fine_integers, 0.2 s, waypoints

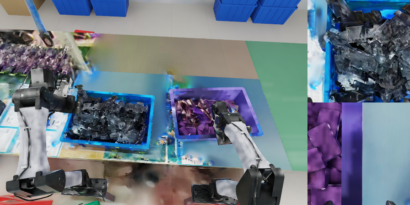R 243 -359 129, 13 -43 -89, -99 -9 -10, 53. L 275 353 300, 46 0 -89, -1 -100 0, 92. Camera -101 -8 934, 55 1 -84, 5 -100 2
24334,-35857,12872,20791,-19523,5848,5293,27519,35303,30003,30527,-108,7377,9200

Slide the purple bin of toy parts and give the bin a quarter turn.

26044,-36169,11065,21410,-19648,6167,5228,27517,35301,30005,30526,-109,7377,9200
